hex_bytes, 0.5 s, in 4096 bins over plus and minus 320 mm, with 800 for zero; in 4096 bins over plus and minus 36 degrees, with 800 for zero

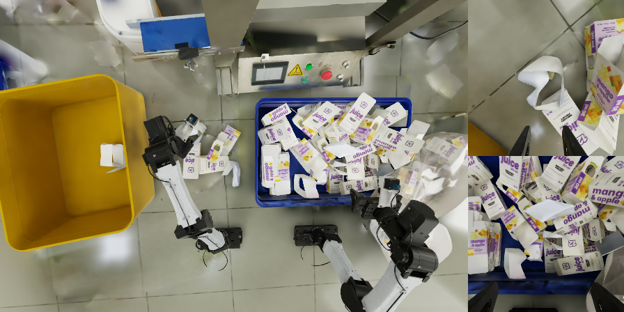R 485 749 -203, -1 89 45, 100 0 1, 95. L -125 914 -32, 21 96 16, 79 -8 -60, 34. Camera 1063, 6 99 -11, 100 -6 0

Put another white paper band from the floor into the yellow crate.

8008008008008008000008018038017F67FD802A62
